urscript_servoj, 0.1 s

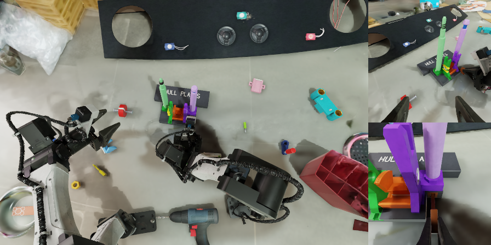R joints 53 107 41 9 56 53, 314 -40 40, 84 -26 -47, -29 -96 0, 8. L joints 25 78 54 -34 66 56, 326 212 225, 58 -74 -34, -79 -61 0, 60. Camera 87 17 829, 30 -5 -95, -15 -99 0
servoj([0.9328, 1.8747, 0.7093, 0.1550, 0.9811, 0.9263]) # right
rq_move(232) # right
servoj([0.4366, 1.3633, 0.9407, -0.5940, 1.1573, 0.9750]) # left
rq_move(93) # left

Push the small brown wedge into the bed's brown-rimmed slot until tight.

servoj([0.8889, 1.8817, 0.7231, 0.2281, 0.9781, 0.8611]) # right
rq_move(255) # right
rq_move(92) # left
